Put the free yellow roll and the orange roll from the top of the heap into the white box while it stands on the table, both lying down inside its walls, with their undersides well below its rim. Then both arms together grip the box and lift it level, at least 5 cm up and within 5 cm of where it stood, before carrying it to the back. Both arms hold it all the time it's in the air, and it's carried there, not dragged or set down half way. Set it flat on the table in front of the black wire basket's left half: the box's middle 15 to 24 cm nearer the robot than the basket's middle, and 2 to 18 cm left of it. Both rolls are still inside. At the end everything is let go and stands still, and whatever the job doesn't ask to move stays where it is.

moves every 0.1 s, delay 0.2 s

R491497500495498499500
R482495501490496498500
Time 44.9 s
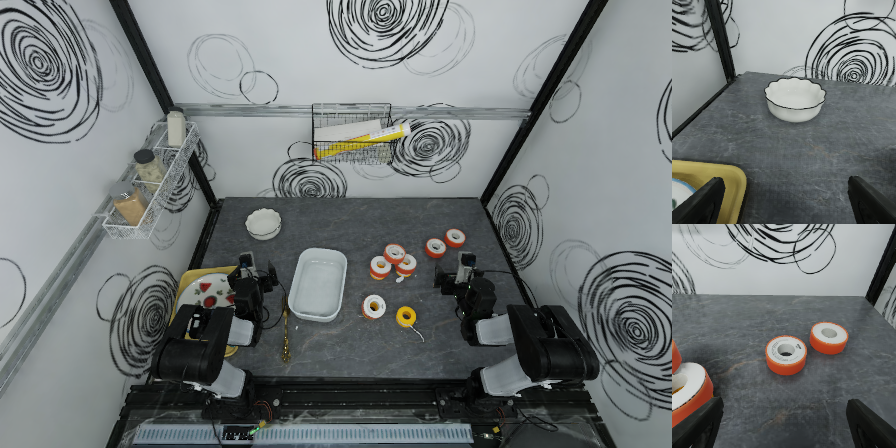C550 R592698374499523597600499501091 L435700375482523596598496519090

R470489502485493497500
R464490502480492495500
R463500498473492494500
R465510493469493493500
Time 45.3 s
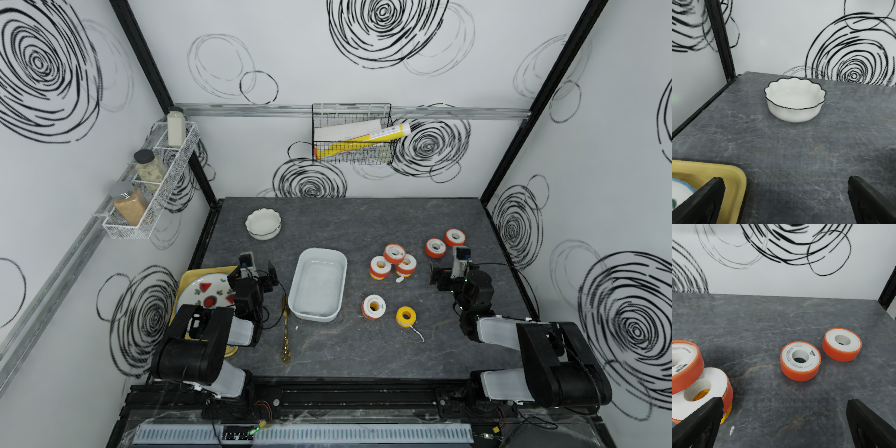C550 R585692376493527596600498508091 L435700375482523596598496519090

R467514490467493492500
R467512487467493492500
R467510488468493492500
R468510487468493492500
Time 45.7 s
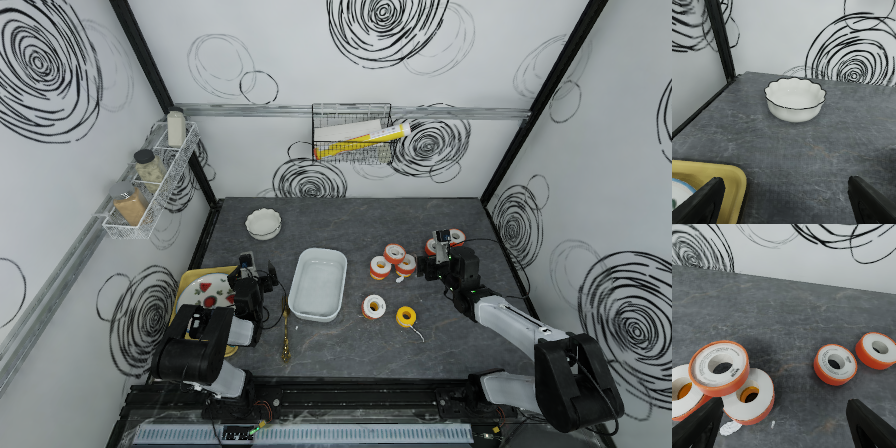C550 R572686379484547587598496520091 L435700375482523596598496519090

R481514486475496493500
R484515486476496494500
R485514487476496494500
R483510491479496495500
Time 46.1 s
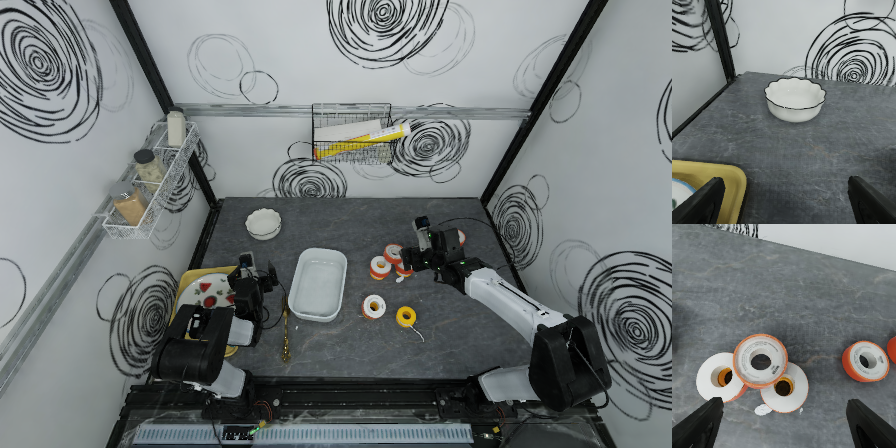C550 R561685380481567572596496529091 L435700375482523596598496519090

R486510495486498497500
R492515494491499498500
R495518496493500499500
R495515500495500500500
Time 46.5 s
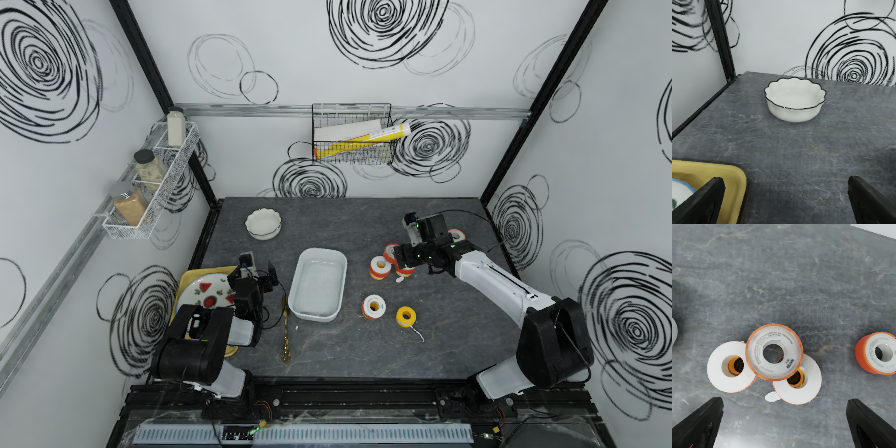C550 R556687380482578560594496533091 L435700375482523596598496519090

R494511502497500500500
R493509503
R492507505
R492506506
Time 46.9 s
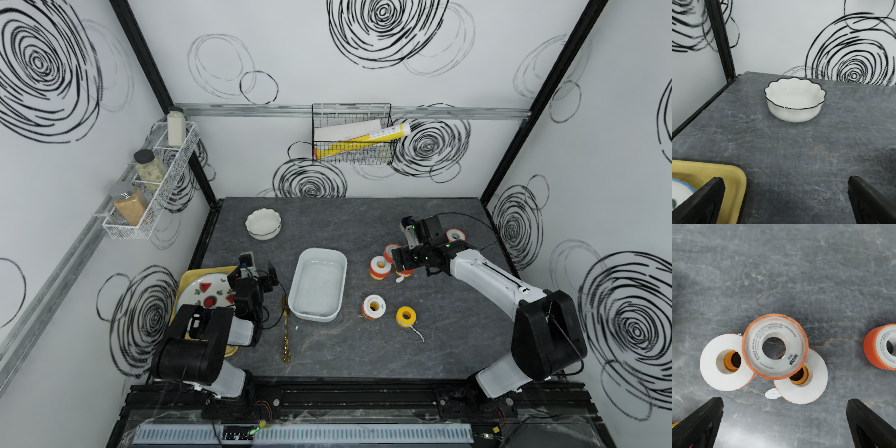C550 R556692380483581557594497533091 L435700375482523596598496519090

R493504505
R494502504
R495500502
R495499502
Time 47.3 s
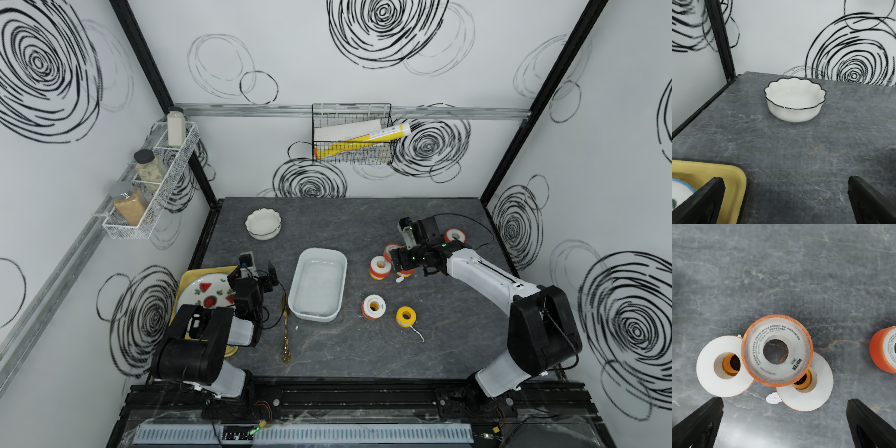C550 R555694381483581556594497534091 L435700375482523596598496519090

R495500501
R495500501
R495500501
R495500501
R495500501
R495500501
R496500501
R497499502
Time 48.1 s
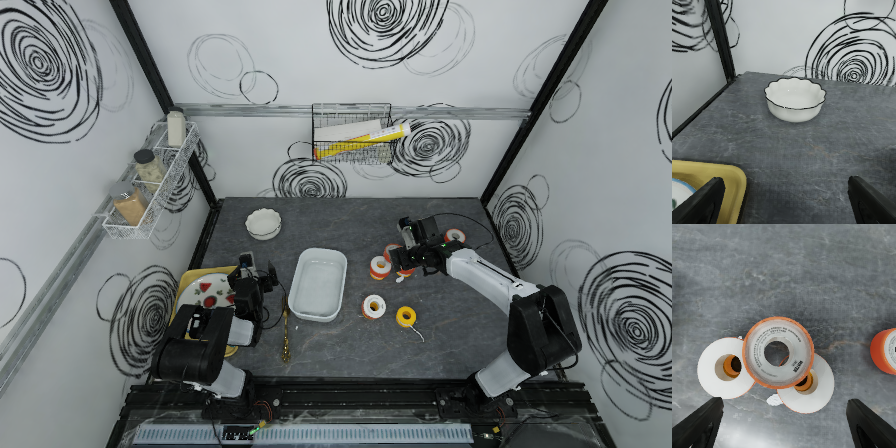C550 R554694381483581556594497534091 L435700375482523596598496519090

R499497502
R499497501
R499498501
hold
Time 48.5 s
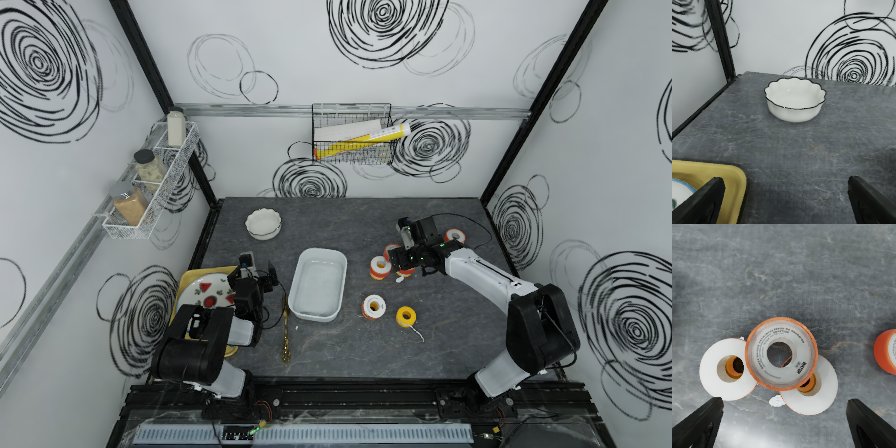C550 R554694382482581556594497533091 L435700375482523596598496519090

hold
R500498501
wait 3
R496509511
R493519521
R493521522
R494524520
R494521520
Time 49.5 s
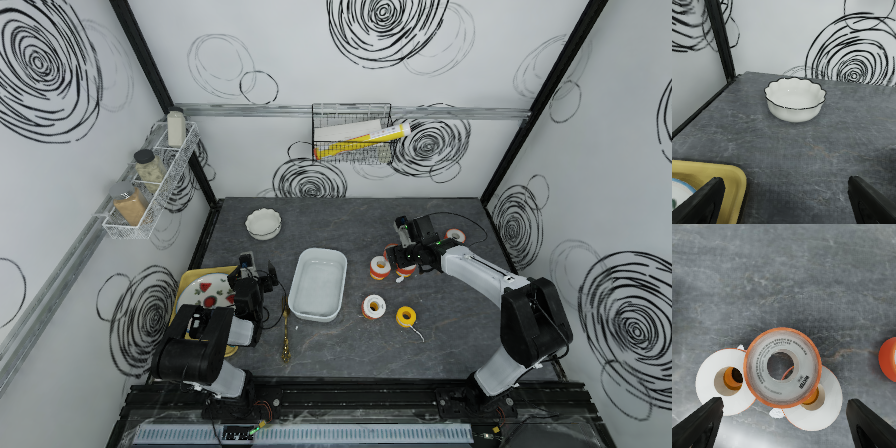C550 R552698385482581556594498533091 L435700375482523596598496519090

R495516519
R497512516
R499505509502500501460
R500499507502500501460
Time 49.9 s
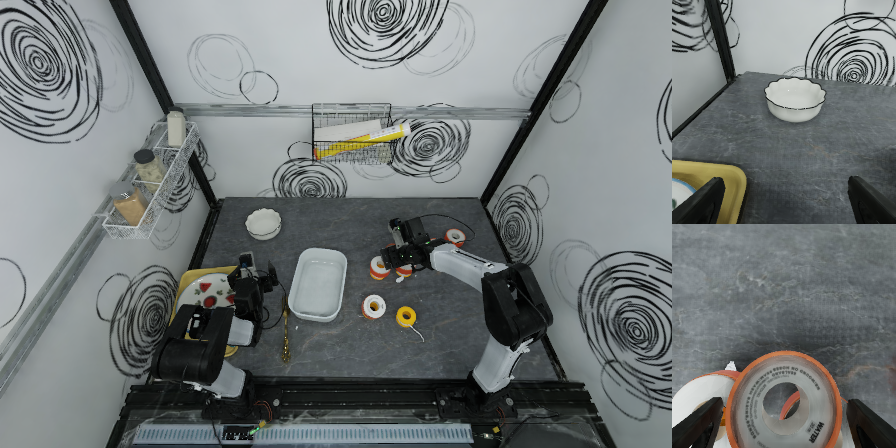C550 R550705390483582555594498533091 L435700375482523596598496519090

R502500503501500500460
R502501502500500500460
R502500502500500500460
R499487502
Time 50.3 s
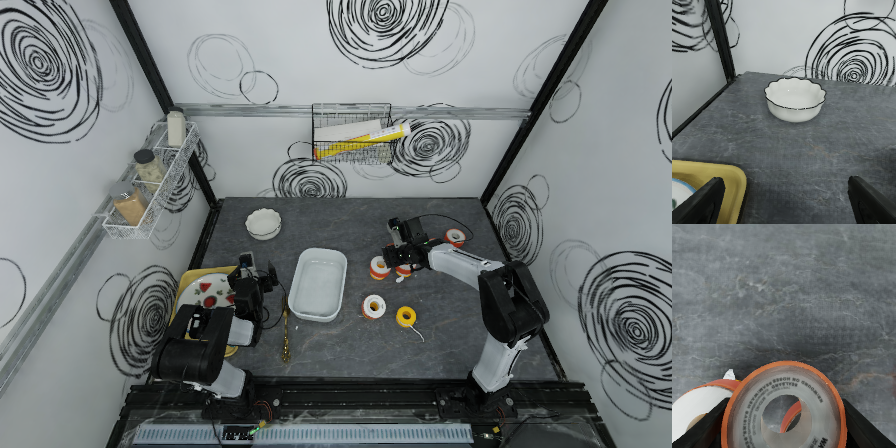C550 R550706392482581556594498533073 L435700375482523596598496519090

R495473501
R481461496500501500490
R470455490
R462466483499502499490
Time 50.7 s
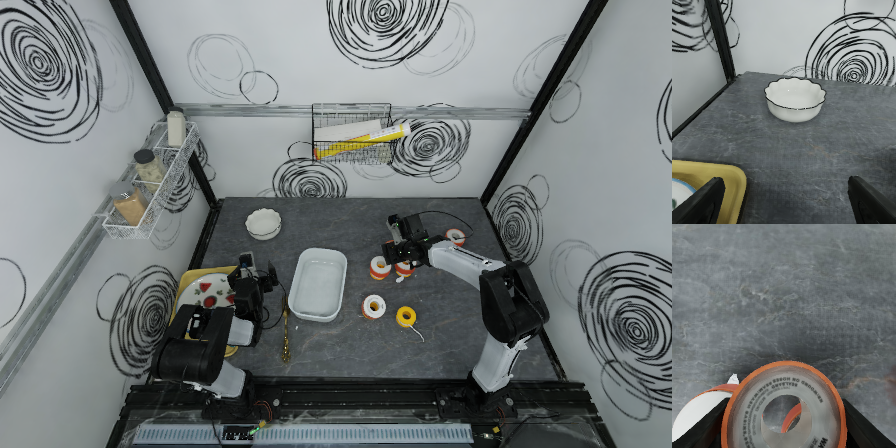C550 R548702393481580557594498533073 L435700375482523596598496519090

R464478482498504498490
R472492483497505497490
R474501486496506497490
R473507489496506496490
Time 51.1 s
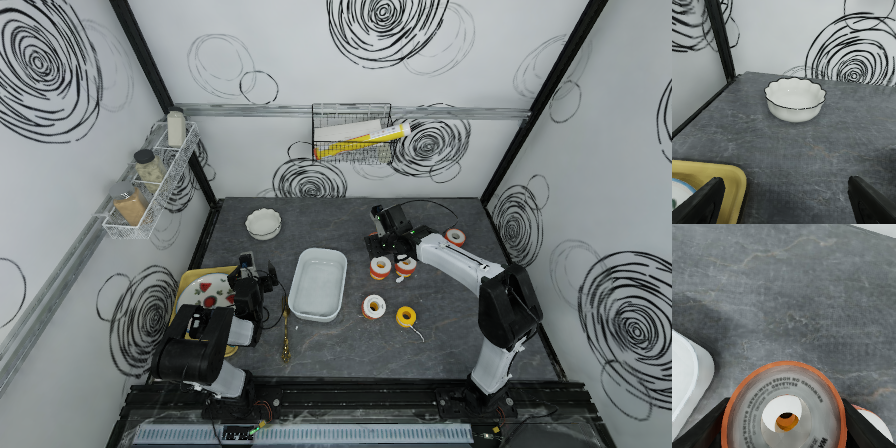C550 R532690391478578558593500536073 L435700375482523596598496519090

R473508489497506496490
R470506489498505496490
R470504490499505497490
R471503492499505497490
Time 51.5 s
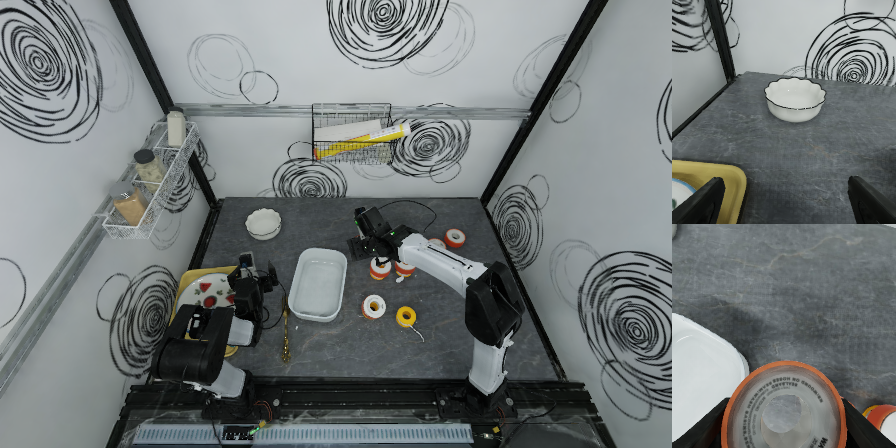C550 R520690388479580557594500535073 L435700375482523596598496519090

R471504492499506497490
R471505491499506496490
R472505491499505496490
R473508491499505495490
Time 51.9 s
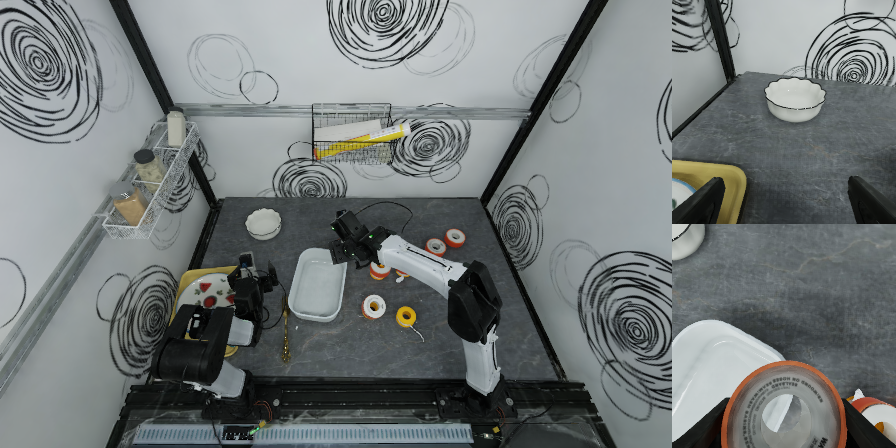C550 R506689385478579557594501534073 L435700375482523596598496519090

R477510492499505495490
R482512494499505495490
R489512494498505495490
R499509497499505495490
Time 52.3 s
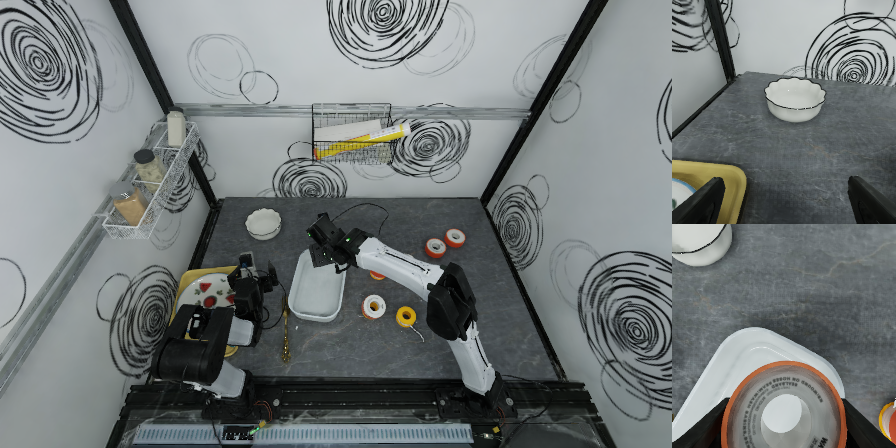C550 R491690382478579557594502533073 L435700375482523596598496519090

R503511498499504495490
R505513499500504495490
R503515500500503495490
R501515499500502495490
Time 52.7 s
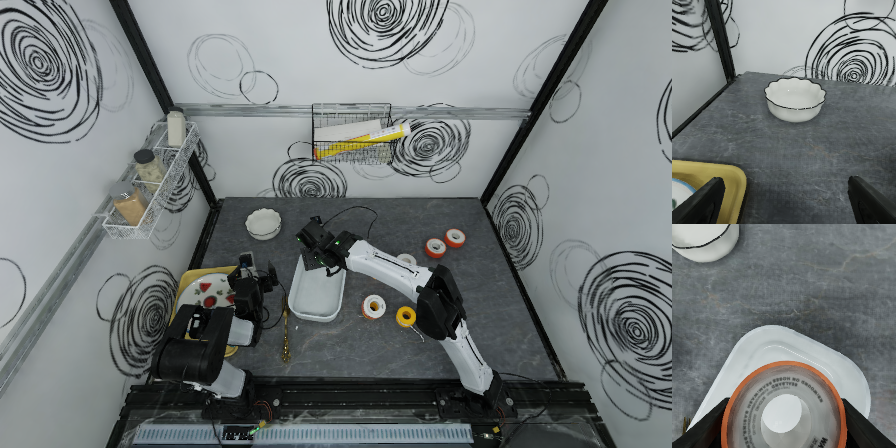C550 R487692381480580556595502531073 L435700375482523596598496519090

R500513500501502496490
R501510501501502496490
R501509501502502497490
R501509502502502497490
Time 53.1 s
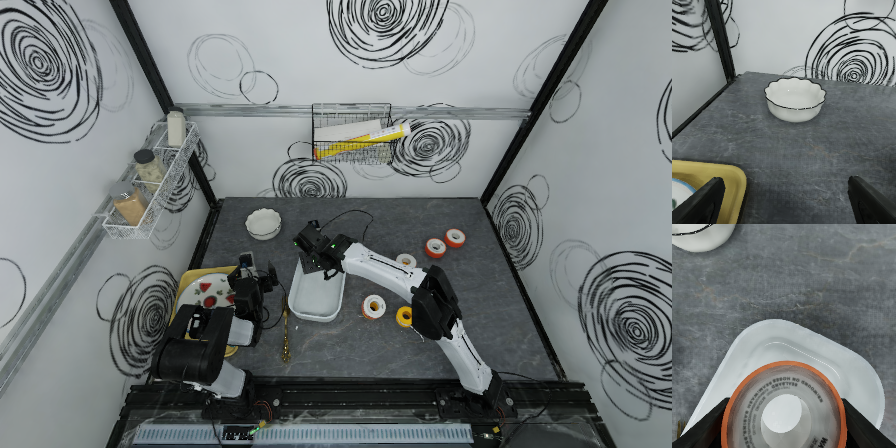C550 R485696380482581555595500531073 L435700375482523596598496519090

R502507502502502497490
R504507502501502497490
R505506503501502497490
R505505503501502497490
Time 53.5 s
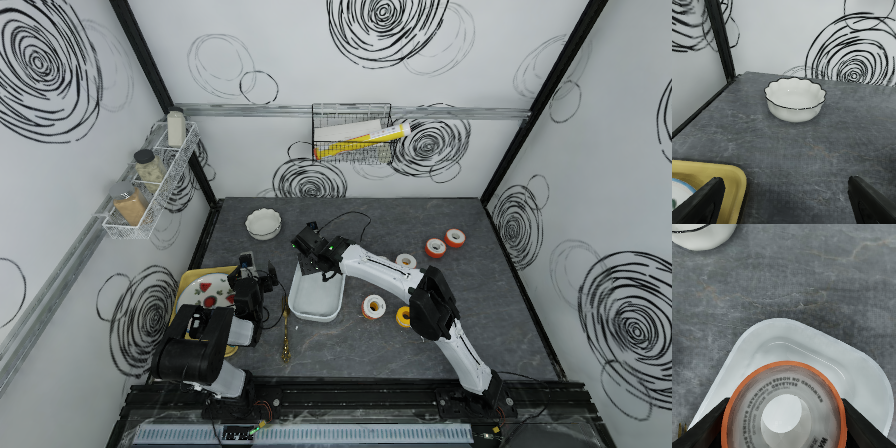C550 R484697380482581556595500531073 L435700375482523596598496519090

R505504503501502497490
R505504503501502497490
R505504503501502497490
R505504503501502497490
R506504503501501497490
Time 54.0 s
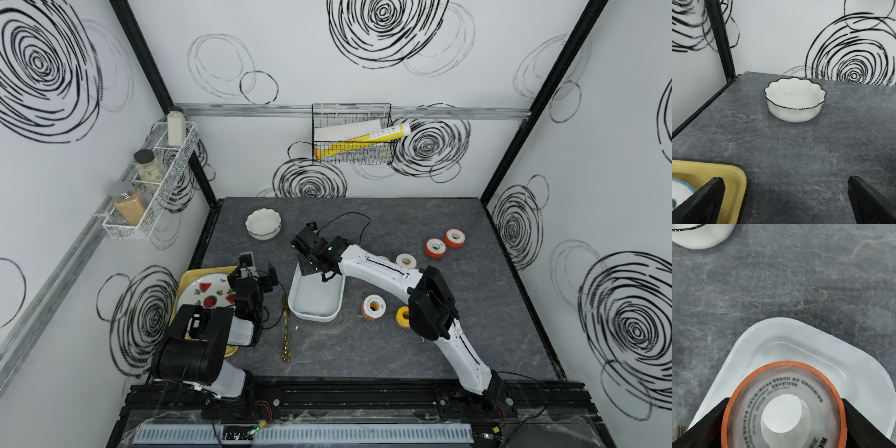C550 R484698380482581556595500530073 L435700375482523596598496519090

R506504502501501497490
R506504502501501497490
R506504502501501497490
R506504502501501497490
R506504502501501497490
R506504502501501497490
R505504502501501497490
R505504501
R503504501
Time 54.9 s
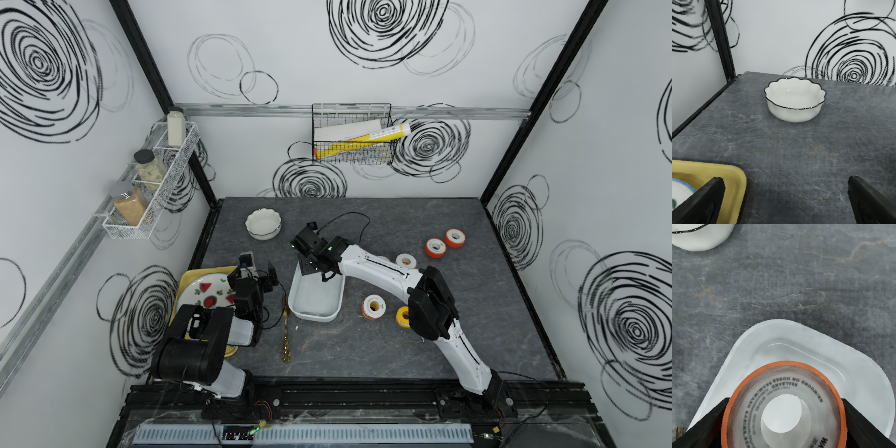C550 R484698380483581557596500530073 L435700375482523596598496519090

R503504500
R502503500
R502503500
R502504500
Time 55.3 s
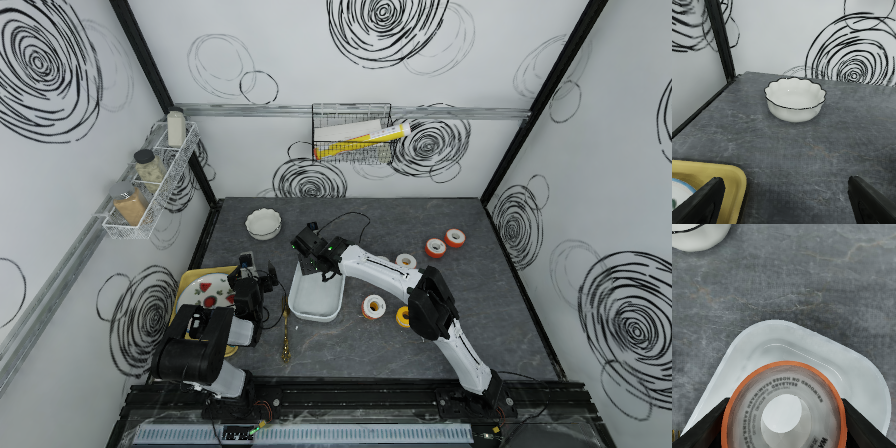C550 R485698380484580557596499529073 L435700375482523596598496519090

R502503500
R502504500
R502503500
R502518500
R502533500
R503532499
R500532501
R496531503
R496533504
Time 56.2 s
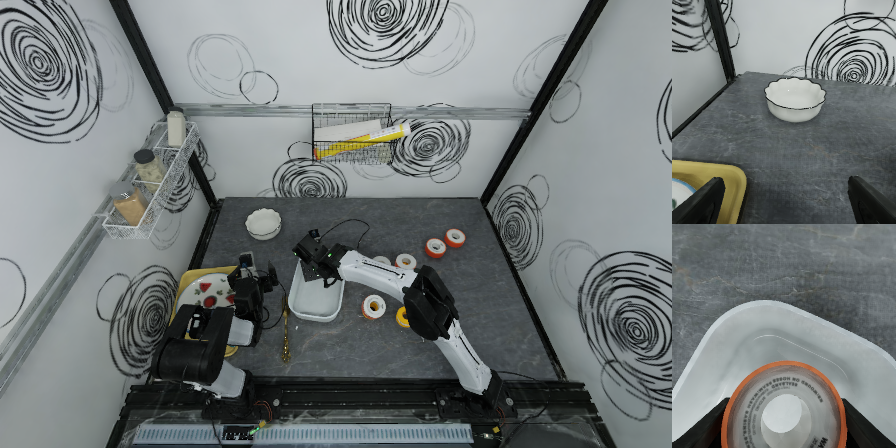C550 R487706379486582556596497529073 L435700375482523596598496519090

R498535502
R498527502
R497518502
R497510503
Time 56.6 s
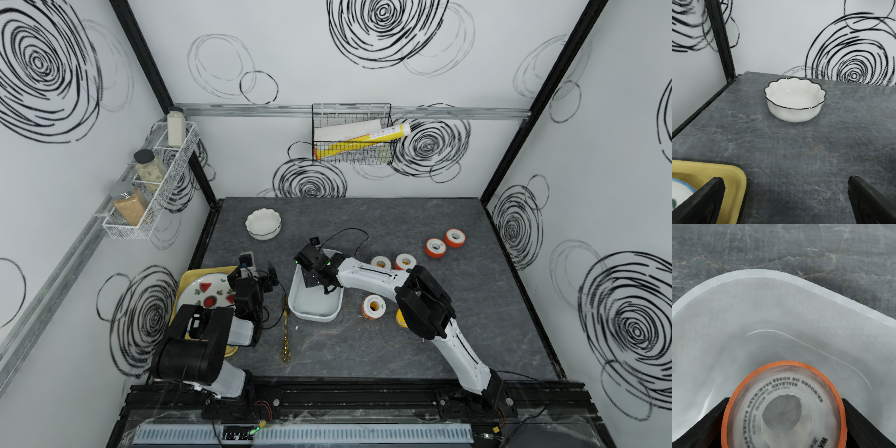C550 R486716379486581556596497529073 L435700375482523596598496519090

R499510501
R501510499499500499514
R502510498498500499512
R503510498498500498510
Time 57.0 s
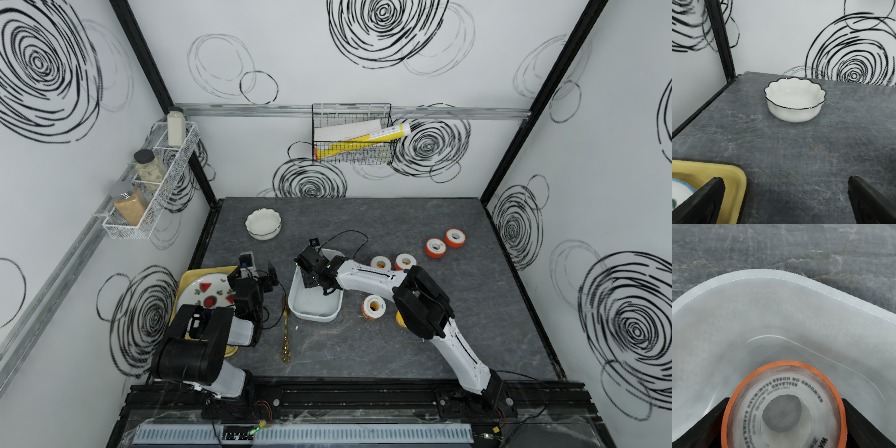C550 R485717381484580558596498529073 L435700375482523596598496519090

R503510498
R503510497
R503509498
R502492498
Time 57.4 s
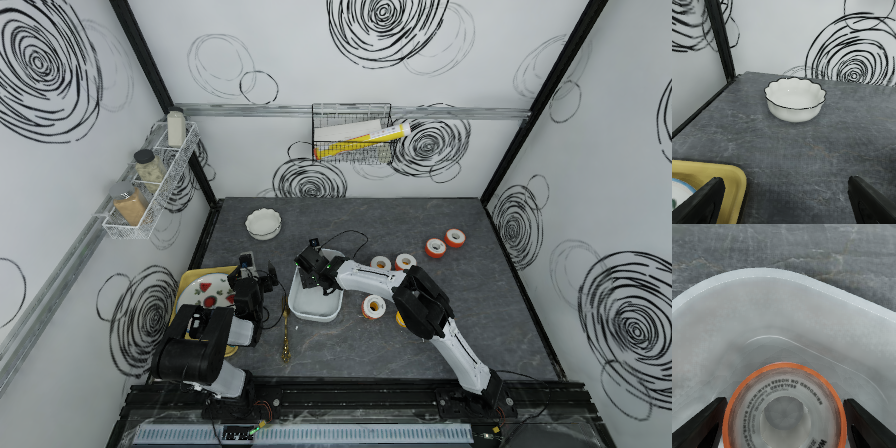C550 R485718381484580558596498529085 L435700375482523596598496519090

R502476498
R502454498498499498500
R501434498498498499500
R517433488497496499500
R535440477495494498500
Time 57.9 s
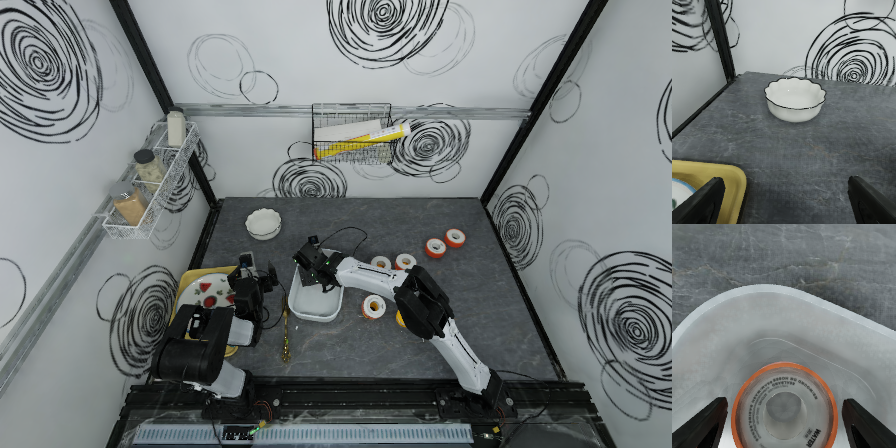C550 R485713381485580558596497529085 L435700375482523596598496519090

R547459468494494497500
R546475468495494498500
R543488472495495499500
R528495481496496501500
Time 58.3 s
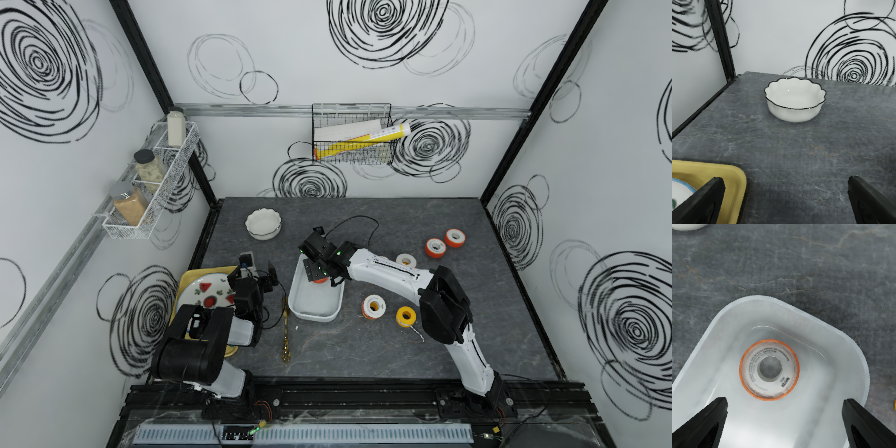C550 R493697375484582555595496532085 L435700375482523596598496519090

R524492483498496503500
R525487482499495504500
R533486477499495504500
R523482485499496505500
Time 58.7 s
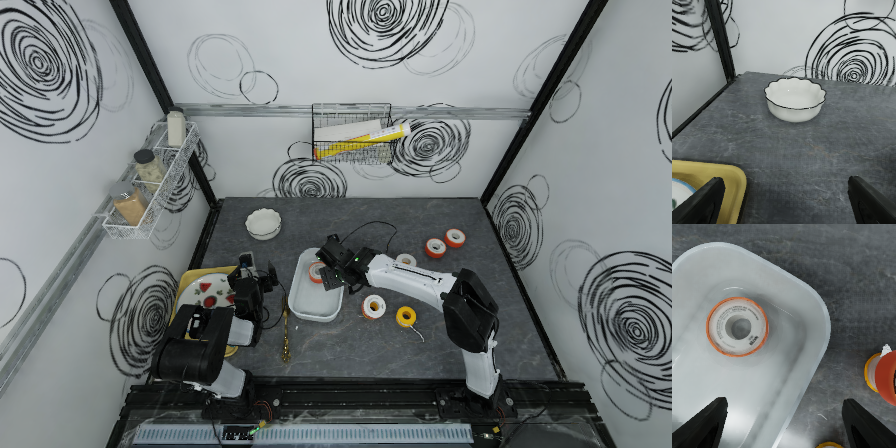C550 R504699367486585551593494535085 L435700375482523596598496519090

R522484485500496505500
R524488483499496504500
R534493475497495502500
R525491482498496503500
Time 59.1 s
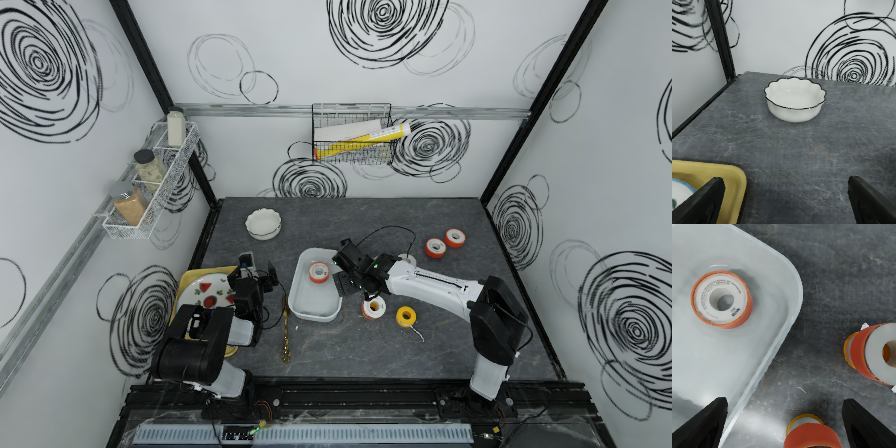C550 R513697362484585551593495537085 L435700375482523596598496519090

R524489483499496504500
R526492480498495503500
R534495474497495502500
R525493481498496502500
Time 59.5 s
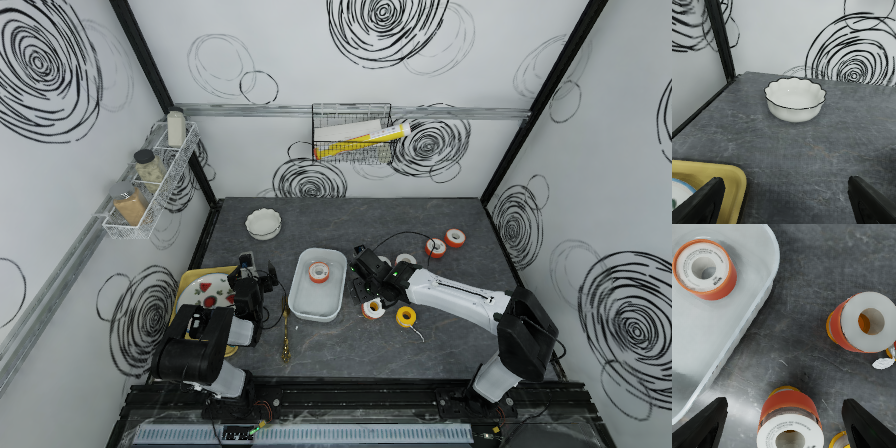C550 R522697357483585549592495539085 L435700375482523596598496519090

R525493480498496502500
R528496477497495501500
R537499472496495501500
R528497478496496501500
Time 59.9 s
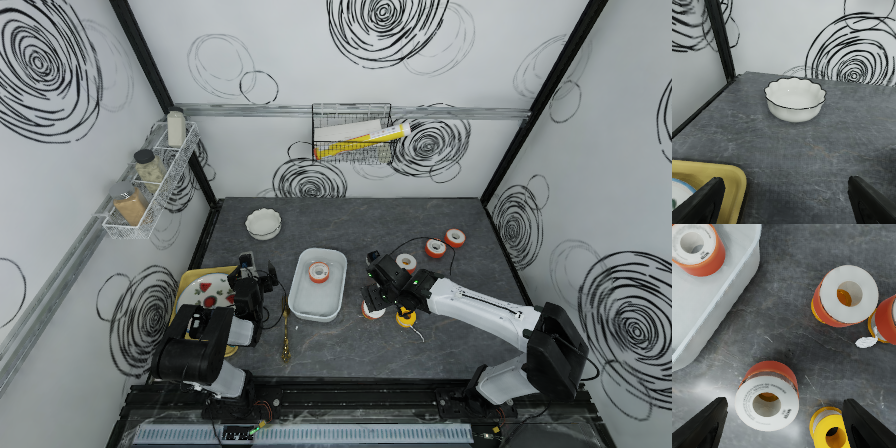C550 R531695351482585549591496541085 L435700375482523596598496519090

R528498477496495501500
R529501474495494500500
R538504468494494499500
R528501475495495500500
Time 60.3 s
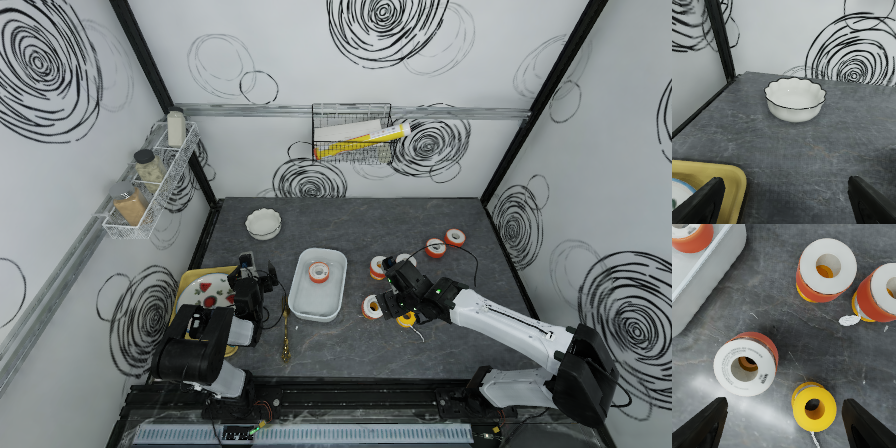C550 R542695345480586547590497544085 L435700375482523596598496519090

R525509476495495500500
R523518477495494499500
R525523476494494499500
R521518479495494500500
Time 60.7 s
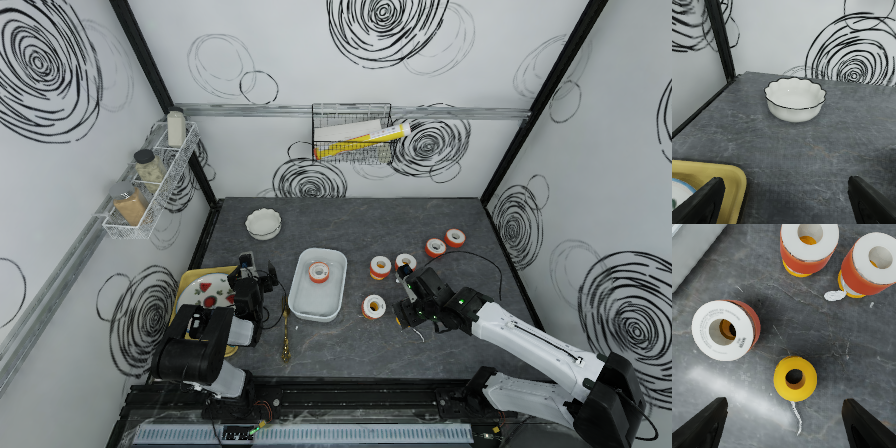C550 R550695340480586546589497545085 L435700375482523596598496519090

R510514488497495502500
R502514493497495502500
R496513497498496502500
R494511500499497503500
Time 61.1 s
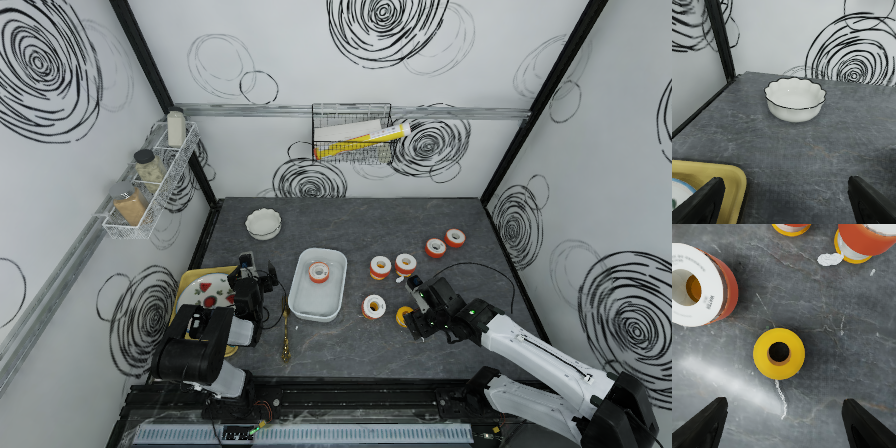C550 R558703334482589543588496547085 L435700375482523596598496519090

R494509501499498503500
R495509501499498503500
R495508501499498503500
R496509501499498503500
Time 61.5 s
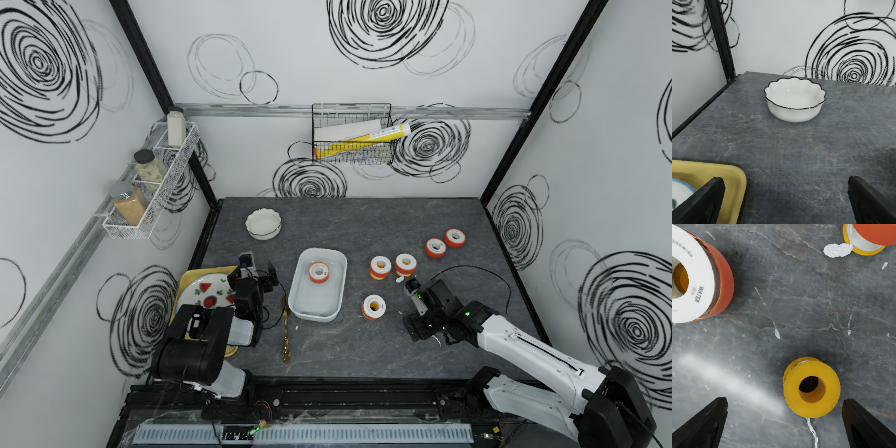C550 R558706334482589542587496548085 L435700375482523596598496519090

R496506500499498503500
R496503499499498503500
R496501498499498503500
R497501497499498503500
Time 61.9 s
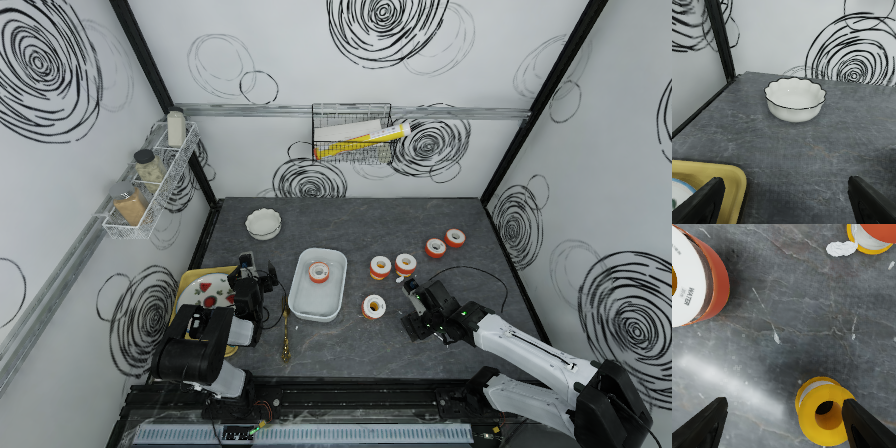C550 R558709336481589542587495548084 L435700375482523596598496519090

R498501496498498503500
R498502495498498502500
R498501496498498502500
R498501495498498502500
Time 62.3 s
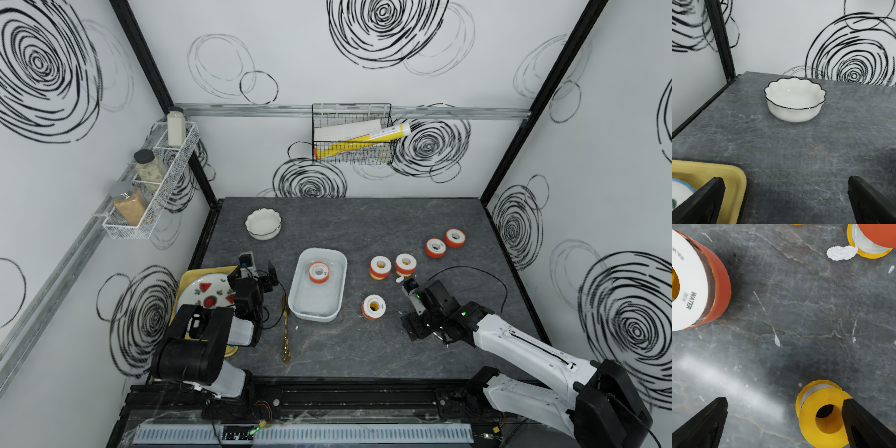C550 R557709336481588543587496549084 L435700375482523596598496519090

R498501495498498502500
R498501495498498502500
R498501495498499502500
R498501495498499502500
R498501495498498502500
R498501495498498503500
R498501495498498503500
R497501495498498502500
R497500496498499502500
R497500496498499502500
R498500496498499503500
R498500496498499503500
R497500496498498503500
R497500496498498503500
R497500496498498502500
R497500496498499502500
R498500496498499502500
R498500496498499503500
R508498492498499503500
R519496487498499503500
R527494483498499502500
R526495480497497501500
R521499479496495501500
